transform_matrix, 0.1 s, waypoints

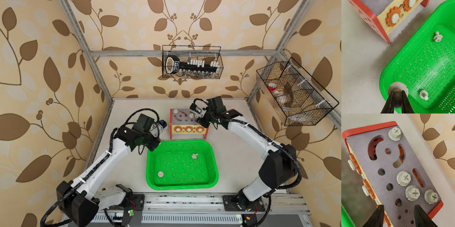R 403 -92 204, 54 40 -74, 80 -51 31, 43. L 251 138 202, 37 -37 -85, -73 -69 -2, 11. Camera -112 57 875, 63 2 -77, 1 -100 -1
right matrix: 0.245 0.803 0.543 0.403 0.762 -0.506 0.404 -0.092 0.600 0.315 -0.736 0.204; gripper: 0.043
left matrix: 0.576 -0.727 0.373 0.251 -0.628 -0.686 -0.368 0.138 0.524 -0.022 -0.852 0.202; gripper: 0.011

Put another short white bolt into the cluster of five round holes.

right matrix: 0.073 0.893 0.443 0.363 0.947 -0.201 0.249 -0.093 0.312 0.401 -0.861 0.194
left matrix: 0.570 -0.746 0.345 0.244 -0.643 -0.666 -0.379 0.141 0.512 -0.005 -0.859 0.209; gripper: 0.000
